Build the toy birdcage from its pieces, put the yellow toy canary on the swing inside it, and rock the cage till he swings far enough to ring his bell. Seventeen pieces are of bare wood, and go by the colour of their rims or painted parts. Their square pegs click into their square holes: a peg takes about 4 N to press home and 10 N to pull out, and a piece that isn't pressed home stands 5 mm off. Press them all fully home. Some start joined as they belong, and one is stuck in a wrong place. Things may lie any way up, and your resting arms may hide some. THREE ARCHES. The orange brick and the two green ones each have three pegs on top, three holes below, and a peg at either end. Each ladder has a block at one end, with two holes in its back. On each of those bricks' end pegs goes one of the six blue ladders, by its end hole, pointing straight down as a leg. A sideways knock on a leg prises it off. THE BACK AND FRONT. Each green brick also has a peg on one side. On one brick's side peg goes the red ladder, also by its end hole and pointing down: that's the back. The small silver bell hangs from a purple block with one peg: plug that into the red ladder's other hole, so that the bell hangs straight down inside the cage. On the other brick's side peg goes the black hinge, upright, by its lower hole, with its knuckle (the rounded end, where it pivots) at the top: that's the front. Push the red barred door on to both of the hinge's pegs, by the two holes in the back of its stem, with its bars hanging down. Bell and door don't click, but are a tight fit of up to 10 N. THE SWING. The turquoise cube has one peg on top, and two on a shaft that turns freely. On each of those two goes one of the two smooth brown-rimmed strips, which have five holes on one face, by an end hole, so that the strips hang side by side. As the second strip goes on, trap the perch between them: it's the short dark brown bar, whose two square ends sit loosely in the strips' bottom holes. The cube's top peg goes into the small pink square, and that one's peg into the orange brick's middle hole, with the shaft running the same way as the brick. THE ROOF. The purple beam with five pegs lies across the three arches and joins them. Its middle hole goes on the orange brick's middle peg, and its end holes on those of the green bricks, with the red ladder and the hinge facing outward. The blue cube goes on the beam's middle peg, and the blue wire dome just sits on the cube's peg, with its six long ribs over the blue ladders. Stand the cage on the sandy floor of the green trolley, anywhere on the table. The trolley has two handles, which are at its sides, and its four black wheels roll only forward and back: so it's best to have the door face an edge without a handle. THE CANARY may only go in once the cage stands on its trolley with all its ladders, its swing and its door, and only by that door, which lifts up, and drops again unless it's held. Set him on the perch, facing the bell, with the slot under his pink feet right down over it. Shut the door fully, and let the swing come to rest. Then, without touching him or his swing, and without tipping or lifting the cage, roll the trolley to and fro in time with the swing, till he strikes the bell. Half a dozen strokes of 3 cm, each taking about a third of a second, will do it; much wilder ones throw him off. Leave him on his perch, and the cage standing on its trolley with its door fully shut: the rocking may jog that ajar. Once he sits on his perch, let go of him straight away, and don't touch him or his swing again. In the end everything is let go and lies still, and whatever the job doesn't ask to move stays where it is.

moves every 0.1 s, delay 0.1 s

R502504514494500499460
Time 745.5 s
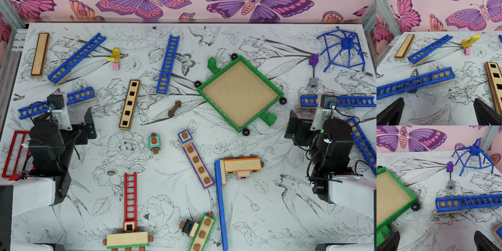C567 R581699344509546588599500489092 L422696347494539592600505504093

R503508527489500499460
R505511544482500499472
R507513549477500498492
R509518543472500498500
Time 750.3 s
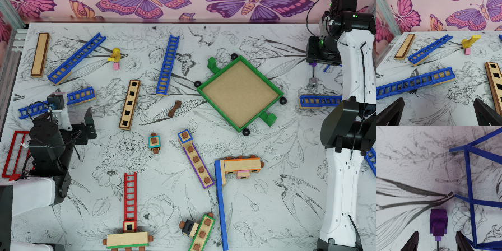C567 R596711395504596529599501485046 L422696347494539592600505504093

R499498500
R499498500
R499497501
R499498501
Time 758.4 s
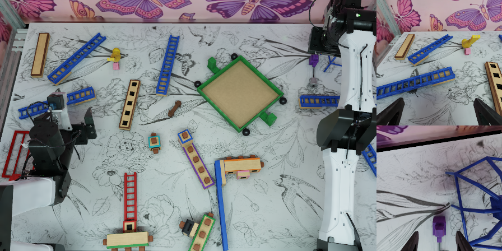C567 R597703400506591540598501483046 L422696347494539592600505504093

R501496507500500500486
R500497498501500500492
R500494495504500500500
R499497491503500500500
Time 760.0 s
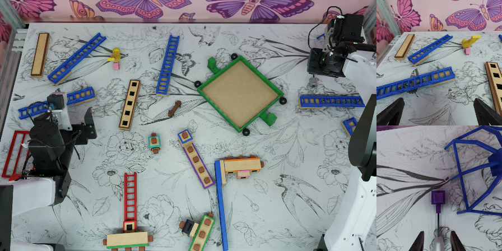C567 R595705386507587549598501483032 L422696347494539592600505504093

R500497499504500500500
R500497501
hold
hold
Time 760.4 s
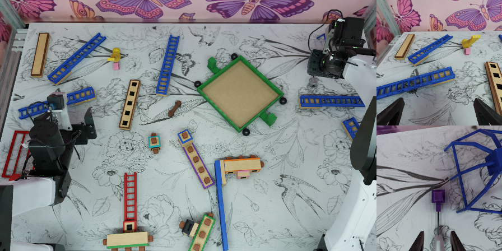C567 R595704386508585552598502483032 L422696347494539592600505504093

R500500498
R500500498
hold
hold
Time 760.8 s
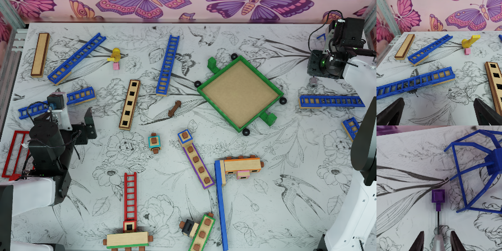C567 R595704385508585552598502483032 L422696347494539592600505504093

hold
R501509504
R502515508
R503520511499500501500
R503525512
R503528512
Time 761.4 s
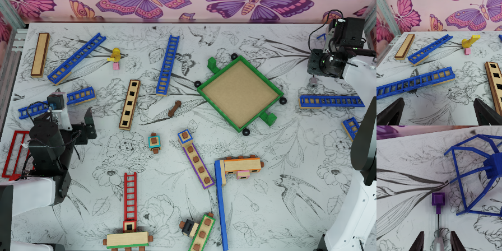C567 R595704387508584554598502483032 L422696347494539592600505504093

R502525509
R502521508
R503519509
R503520511
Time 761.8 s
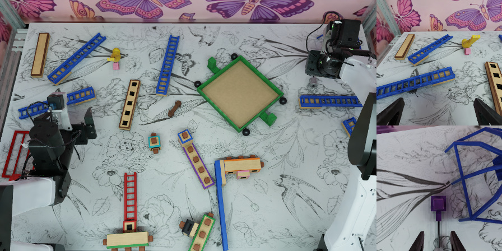C567 R595708388508584553598502483032 L422696347494539592600505504093

R503522510
R502523509
R502520506
R502517505
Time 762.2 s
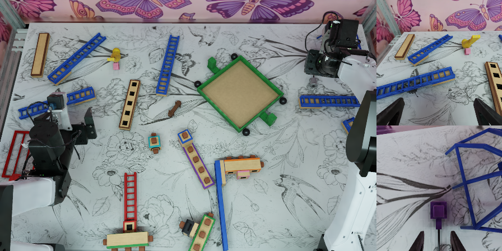C567 R596710390508584553598502483032 L422696347494539592600505504093

R502515504
R501514504
R501514504
R502515504
R501514502
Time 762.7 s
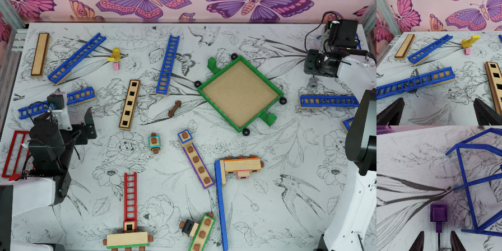C567 R596711391508584553598502483032 L422696347494539592600505504093

R500510500
R500503500
hold
hold
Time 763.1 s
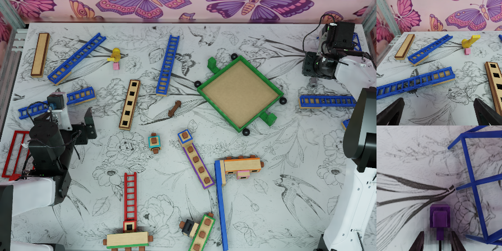C567 R595715391507585552599502483032 L422696347494539592600505504093

hold
hold
hold
R501500499500500500468
R501500499500500500468
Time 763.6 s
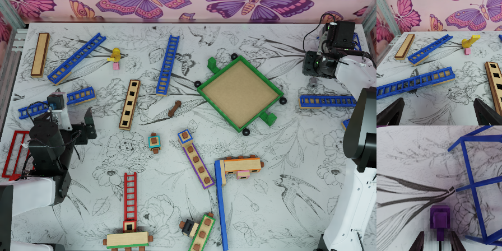C567 R595714392507585552599502483022 L422696347494539592600505504093

R500500499500500500488
R500500499500500500494
R499501499500500500494
R499500499500500500494
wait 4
R500495499 L513495493502505500460
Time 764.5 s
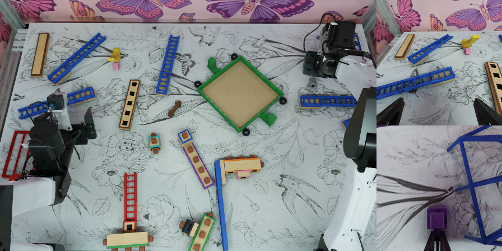C567 R596714392507585552599502483007 L422696347494539592600505504093

R500490499 L525491485503510500460
R491478494498500504494 L542485475506518500471
R483465489496500508494 L553478471509523500492
R466461474490502516494 L560477469510527500500
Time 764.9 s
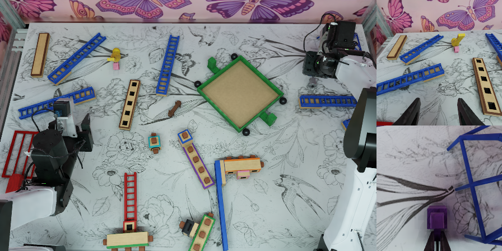C567 R595714391506586551598503483007 L430694341504537593600504495048

R452459465487503523494 L563477469511529501500
R441460455484505527494 L564476470513530502500
R436465448480506529494 L564475470514531502500
R439467442477508529494 L565473472516530503500
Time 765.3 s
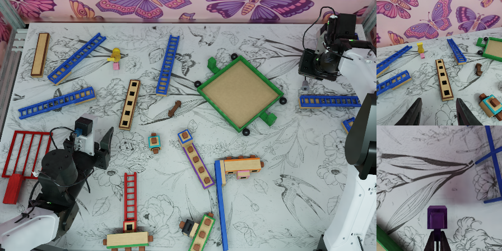C567 R584706382490591540596520478007 L449688331531528591594505466046

R442468438475509529494 L565469473518530503500
R444466436473510527494 L564466473520529502500
R444465434472511526494 L562465473521528502500
R442464434470511525494 L560465471521526501500
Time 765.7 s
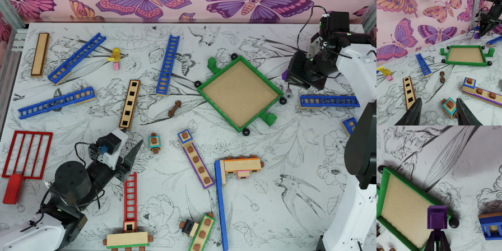C567 R567698368468592524585538465007 L469682322558517579579514440046

R441463434470510524494 L559464470521525500500
R441461438470510522494 L551466485518519498500
R440460439470510520494 L544470501515512497500
R439459442471509518494 L527478508510505498500
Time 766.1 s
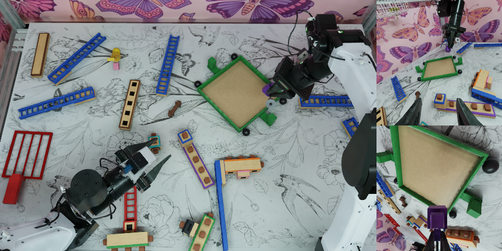C567 R550689353450586506572545448007 L487677313576508564561524424046

R438459444471508517494 L515482505508503497500
R438460445472506515494 L505483501507501497500
R439462447473505513494 L503487501505501498500
R439463449474504511494 L503489501504500498500
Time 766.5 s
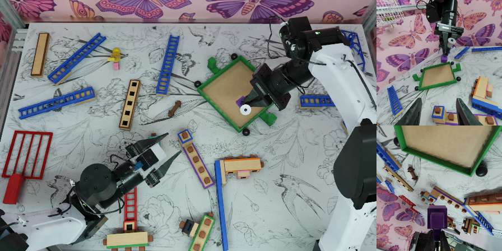C567 R531680340438578490563542434007 L491674315578505562559526424046

R439462451476503510494 L503490501504501499500
R444464454479502509494 L503491501504500498500
R449465458482501508494 L502493501503500499500
R458467465485501507494 L501496500
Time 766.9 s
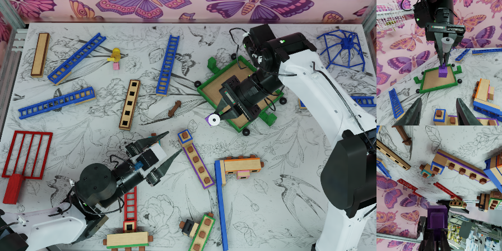C567 R511674328432569475560533427007 L492672315579502562559528424046

R465470471488500506494
R478475482492501504494
R489479489495501503494
R496483493497501503494
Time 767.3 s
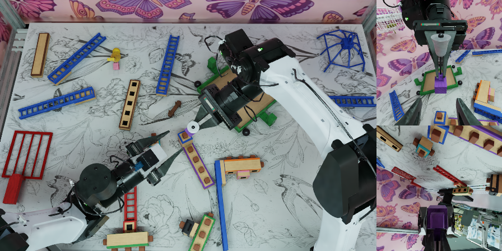C567 R501670321430563468559527424007 L492672315579501562559529424046

R498485494498501502494
R498485494
R499485494
R499486494
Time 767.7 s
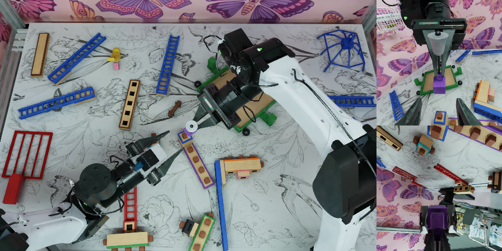C567 R500669321429563468558526423007 L492672315579501562559529424046

R499489494
R500494495
R500499497
hold
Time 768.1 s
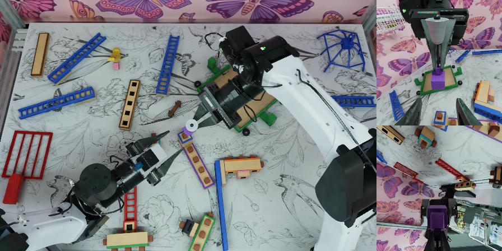C567 R500666319428561468558528423007 L492672315579501562559529424046

R500502500
R500502501
R500502501
R500502501
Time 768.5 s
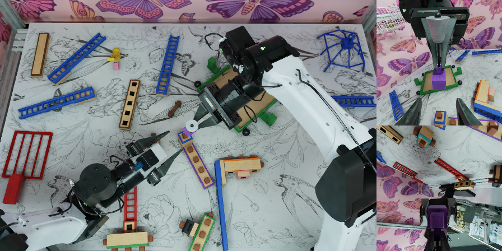C567 R500666319428561467558527423007 L492672315579502562559529424046

R500502501
R500502501
R500502501
R500503501
R500503500 L507499505
R500503500 L512498509500501499500
R500503500 L515498512
R500503500 L513503511
R500503500 L511503508
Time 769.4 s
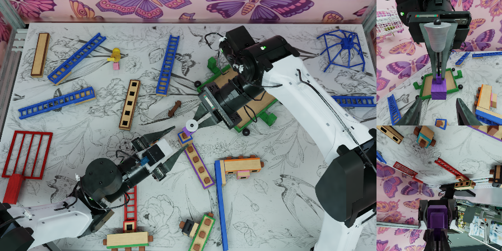C567 R500665319428561467558527423007 L496670317579500561558529424046

R500502500 L507503506
R500502500 L505504507
R500502500 L505506507
R500502500 L506508508
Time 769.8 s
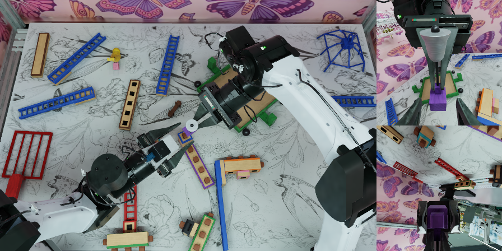C567 R500665319428561467558527423007 L499669319580499560558529424046

R500502500 L507508508
R500502500 L505507507
R500502500 L503505505
R500502500 L500506503
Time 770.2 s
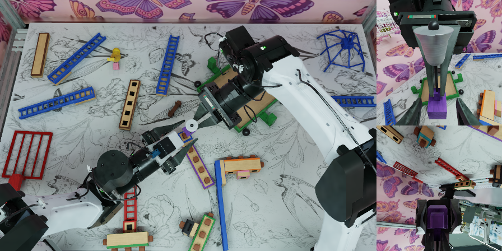C567 R500665319428561467558527423007 L501669320580500560557529424046

R500502500 L500506502
R500502500 L500506502
R500502500 L500506502
L499505502
L500503501
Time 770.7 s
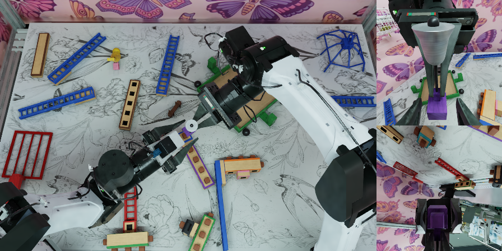C567 R500666319428561467558528423007 L501670321580501560558529424046

hold
hold
hold
hold
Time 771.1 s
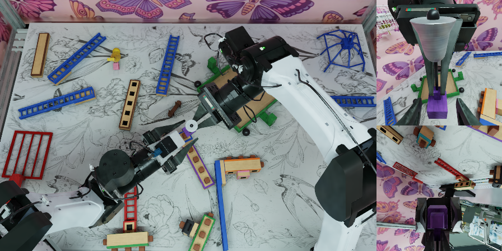C567 R500666319428561467558527423007 L501671321579502561558529424046

L500499500500501499460
L500499500500501499460
L500499500500501499474
L500499499500501499479
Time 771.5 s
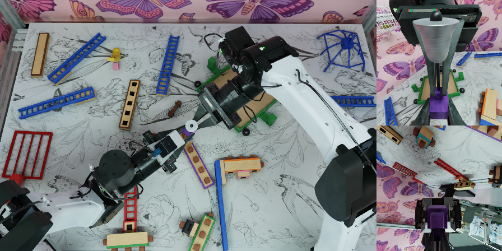C567 R500666319428561467558527423007 L501671321579501561559529424021

L500500499500501499479
L500499499500501499479
hold
hold
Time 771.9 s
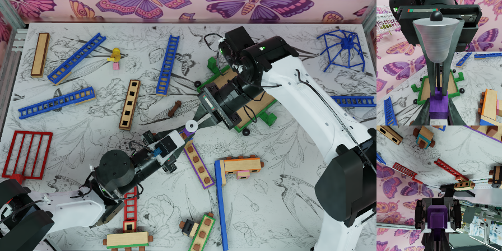C567 R500666319428561467558527423007 L501671321579501561559528424021

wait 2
R500500500500500501526
R500500500500500501526
R500500500500500501519
L498501501
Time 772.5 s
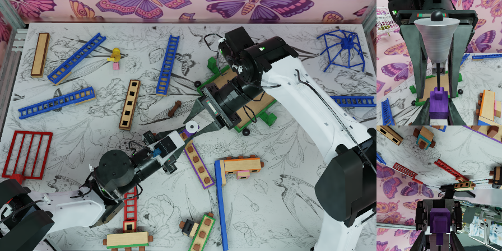C567 R500666319428561467558527423031 L501670321580500560557528423021

R500498500 L498502502
R500498500 L498502502
L499502501
L499502501
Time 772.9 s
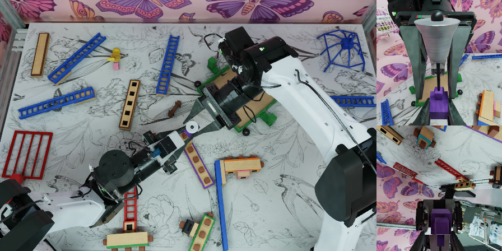C567 R500666319428561467558527423031 L501670321580500559557528423021

L499502501
L498502501
L499502501
L499502501
L499502500
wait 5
R502498500
R505496501
R507494503
R509491504
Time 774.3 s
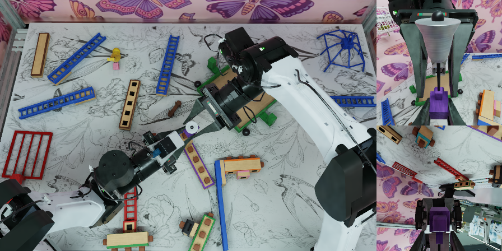C567 R500666319428561467558527423031 L501671321580500560557528423021

R508491505
R507493504
R504497502 L499506495495500501490
R502499501 L497512490490500502490
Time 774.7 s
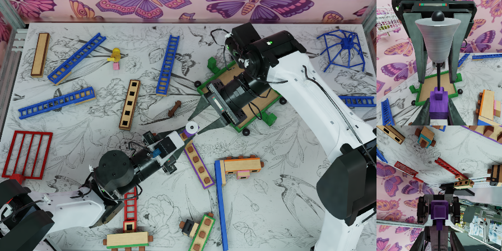C567 R503664320428561467558528423031 L501671321580501560557528423021

L494524482479499503490
L493531476471499504490
R500500502 L492541474465498505490
R499500502 L490550475461496508490
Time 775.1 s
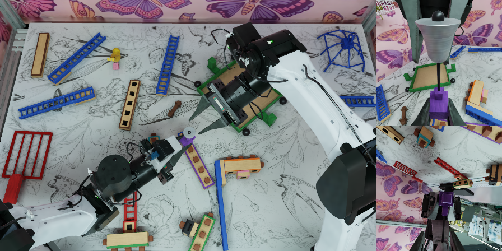C567 R503664320428561467558527423031 L499676316579513559557517420021

R499499502 L487558474456493511490
R500499502 L484561472453491513490
L481556470451488514490
L480548470451485514490
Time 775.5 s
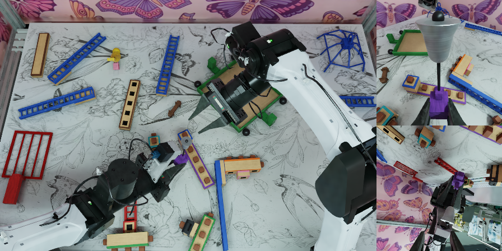C567 R503663320428561467558528424031 L494691308573545552561492421021

L477537468452483515490
L473531465452481516490
L468523461453478518490
L464516456454477520490
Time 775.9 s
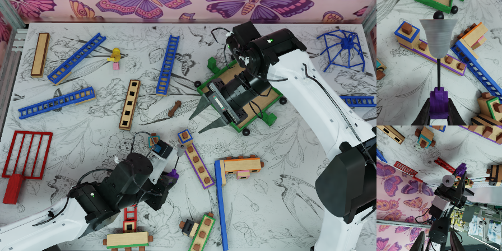C567 R503663320428561467558527423031 L488701300556575536576472441021

L460508451455475522490
L455503448456474524490
L451495443457473527490
L447489440458472530490
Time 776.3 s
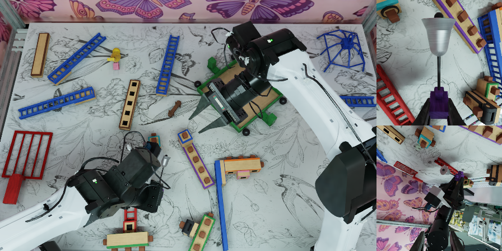C567 R503663320428561467558527423031 L479702291534593515591471472021

L450487443464474529490
L453488447469477527490
L465499460477484520490
L476508472484490514490
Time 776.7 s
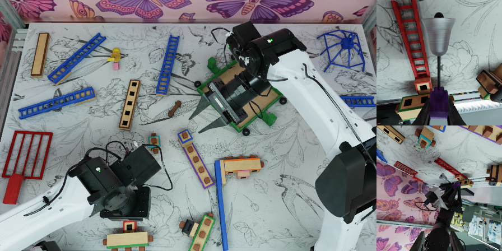C567 R503663320428561467558527423031 L468699279511599492599489500021

L487507483490494508490
L490505487493496505490
R495506489500497502500 L492502489495497504490
R490513479500494504500 L493501491495497504490
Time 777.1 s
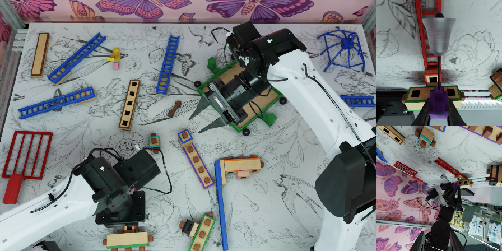C567 R503663320428561467558528424031 L465700276505599486600495505021

R486521464499491506500 L494500491495498504490
R482521454501488509500 L494500492496498503490
R481516448502486510500 L494500492496498503490
R482514448503485510500 L495500493496499503490
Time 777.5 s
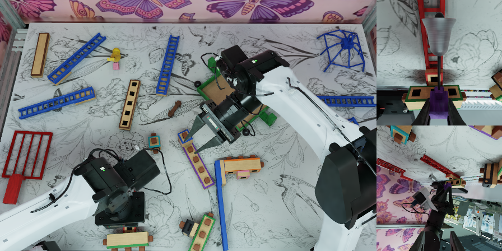C567 R500673309430557456564523427031 L464700275505599484600496507021

R485516448501484508500 L496500495497499502490
R488519446499484505500 L497500497
R491518448498485502500
R494518450498485500500
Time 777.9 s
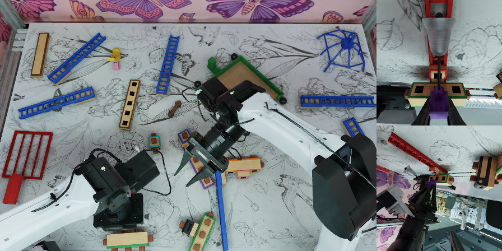C567 R495681292436552443575523438031 L463700274503598481600499508021

R496515457498487499500
R498514462497488497500
R501511475498493498500
R502509486498496498500
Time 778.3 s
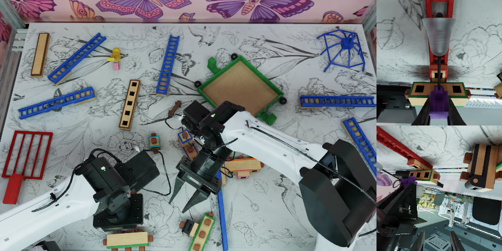C567 R492685280445551434583521448031 L463700273502598481600499508021

R504506492
R503504495
R503504495
R503504495
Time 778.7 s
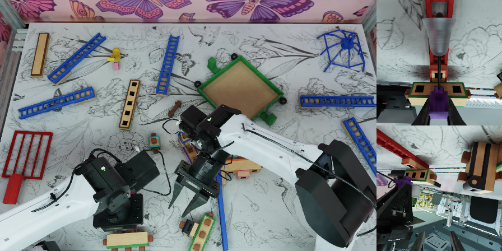C567 R492686278447551433584521449031 L463700273502598481600499508021

R503504495
R502503496
R501501497
R500500498
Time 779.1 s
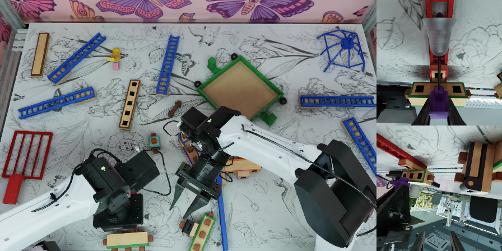C567 R493687278447551432584519450031 L463700273502598481600499508021

hold
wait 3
L501505500
L501508501
L500511500
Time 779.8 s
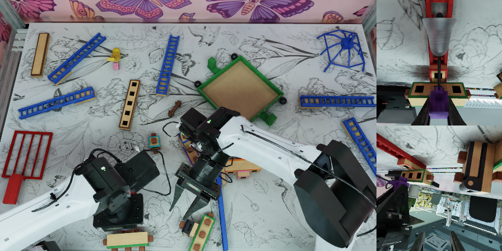C567 R493687277448551432584519450031 L463701273503598481600499508021

L500512501
L500512501
L500512501
L500512501
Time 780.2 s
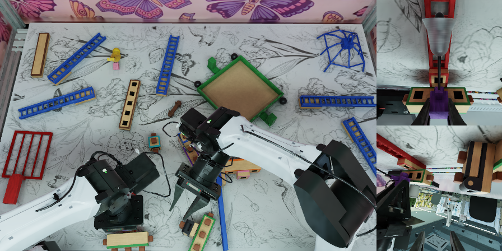C567 R493687277448551432584519450031 L463704273503598482600499508021

L501510501
L501507501
L501504501
L500503500
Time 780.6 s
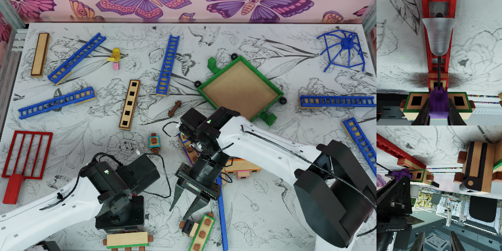C567 R493687277448551432584519450031 L463705273503598482600498508021

L499503500
L499503499
L499503499
L499502499
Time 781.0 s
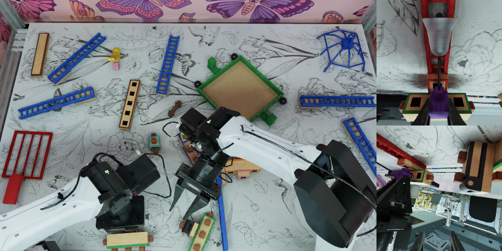C567 R493687277448551432584519450031 L463706274503598482600498508021

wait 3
L499502500501501501490
L499503500
L499502500
hold
